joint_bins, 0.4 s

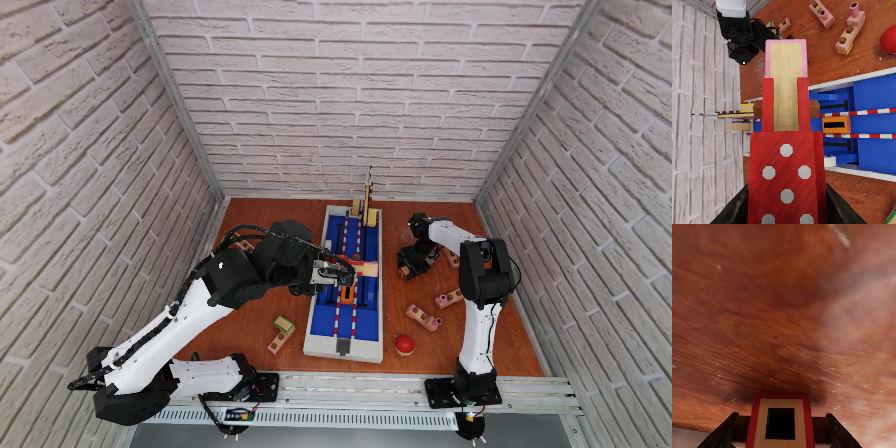R joints 6 122 88 -59 -14 73, 369 -198 18, -11 24 -96, -90 -44 -1, 53. L joints -51 66 87 -62 -1 56, 198 69 347, 48 -57 -67, -78 7 -62, 46. Camera -118 50 890, 63 1 -78, 2 -100 1

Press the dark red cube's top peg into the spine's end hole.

128 121 138 111 128 128 33 132 120 117 142 139 111 0
